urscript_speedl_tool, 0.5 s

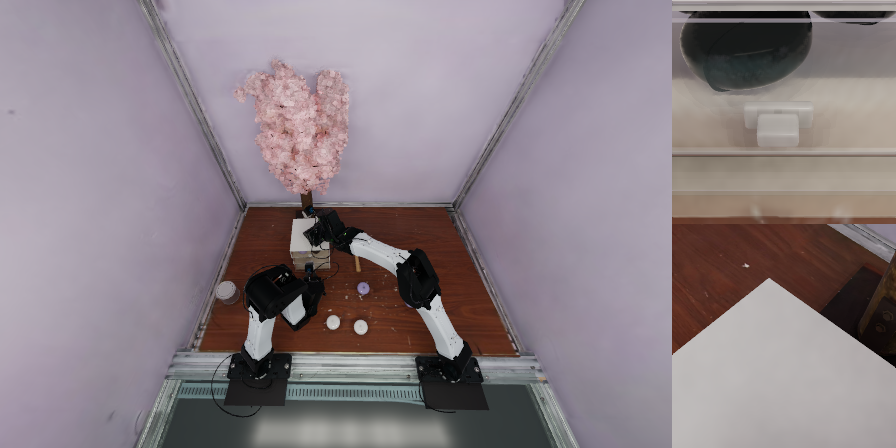R -107 717 572, -59 55 59, 71 0 71, 54. L -107 853 446, -4 35 94, 100 1 4, 9. Camera 876, -1 77 64, 100 1 0

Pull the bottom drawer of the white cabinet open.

speedl(in_tool([0.001, 0.000, 0.000, 0.00, 0.00, 0.01]), a=5) # right
rq_move(100) # right
speedl(in_tool([-0.043, -0.011, -0.080, 0.03, -0.19, 0.07]), a=5) # left
rq_move(255) # left
